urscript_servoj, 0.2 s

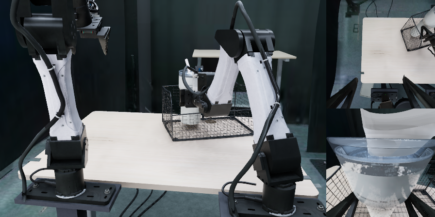R joints 23 122 56 61 7 0, 519 -32 137, 96 28 -8, 28 -96 1, 81. L joints 12 77 99 -85 6 10, 272 270 325, 48 0 -88, 1 -100 0, 92. Camera -546 -61 400, 95 13 -29, 13 -99 0
servoj([0.3935, 2.1228, 0.9708, 1.0607, 0.1160, 0.0054]) # right
rq_move(29) # right
servoj([0.2109, 1.3376, 1.7296, -1.4776, 0.1093, 0.1789]) # left
rq_move(0) # left

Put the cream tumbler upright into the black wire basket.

servoj([0.3881, 2.1276, 0.9451, 1.0582, 0.0937, 0.0065]) # right
rq_move(143) # right
